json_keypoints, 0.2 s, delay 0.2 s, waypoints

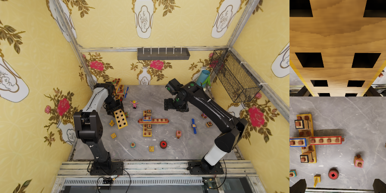R 285 -113 252, 24 7 -97, -4 -100 -8, 88. L 320 253 166, -5 -27 -96, 34 -91 23, 63. Camera -141 58 882, 65 1 -76, 0 -100 -2
{"right": {"points": [256.0, -121.8, 367.8, 287.5, -59.8, 256.1, 282.9, -167.1, 247.3]}, "left": {"points": [326.4, 284.4, 281.6, 334.1, 214.6, 175.8, 306.1, 290.5, 156.4]}}

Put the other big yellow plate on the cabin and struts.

{"right": {"points": [232.6, -84.3, 372.7, 270.8, -27.5, 260.3, 278.7, -135.6, 260.6]}, "left": {"points": [301.6, 228.3, 299.8, 301.7, 166.9, 194.6, 286.6, 203.5, 181.5]}}
